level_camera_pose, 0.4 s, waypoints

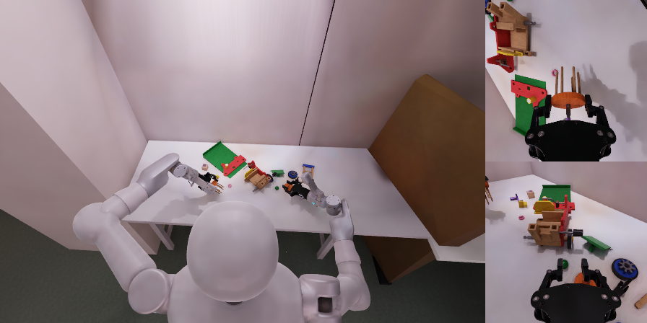R 220 1036 682, -70 30 65, 68 -1 73, 30. L -166 987 656, 49 85 22, -56 49 -67, 53. Camera 1109, -1 78 63, 100 1 0
R555759421430530565568499573030 L459747414549585522444549433053

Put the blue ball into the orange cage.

R586767414441550564574500568030 L468743412575563519474556421042
